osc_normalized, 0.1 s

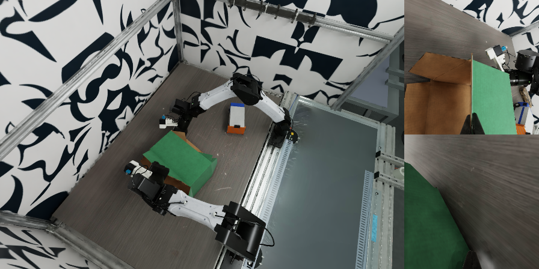R 468 9 22, 12 76 -64, 39 -63 -68, 0. L 426 192 177, 54 -67 -50, -19 -68 71, 3. Camera 127 384 944, 22 -45 -87, -90 -44 0

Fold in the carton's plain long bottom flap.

[-0.023, -0.064, 0.017, 0.004, 0.025, -0.044, 1.00, 0.000, 0.003, -0.002, 0.000, 0.000, 0.000, 1.00]
